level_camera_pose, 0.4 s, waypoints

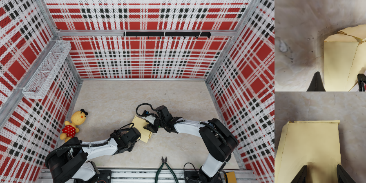R 62 854 395, -67 70 25, 41 7 91, 50. L -27 880 303, 25 86 45, 43 -51 74, 0. Camera 911, 0 78 62, 100 0 0
R515714349433570525541507591050 L493720326525586545543449574000

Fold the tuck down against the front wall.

R516714349434571524541507591050 L493720326525586545544449574000
